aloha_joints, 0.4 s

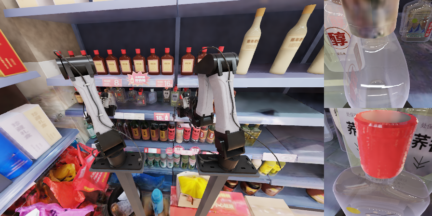R joints 18 119 20 83 -1 -2, 376 -79 22, 90 32 -29, 33 -94 0, 60. L joints 41 116 30 64 40 17, 368 394 31, 95 -2 -30, -3 -100 -4, 44. Camera -257 6 420, 84 6 -53, 5 -100 -3
[0.718, 2.021, 0.522, 1.125, 0.698, 0.288, 0.48, 0.321, 2.082, 0.346, 1.455, -0.023, -0.027, 0.66]

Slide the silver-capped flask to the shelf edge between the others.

[0.575, 1.836, 0.185, 1.366, 0.261, 0.083, 0.61, 0.321, 2.082, 0.346, 1.455, -0.023, -0.027, 0.55]
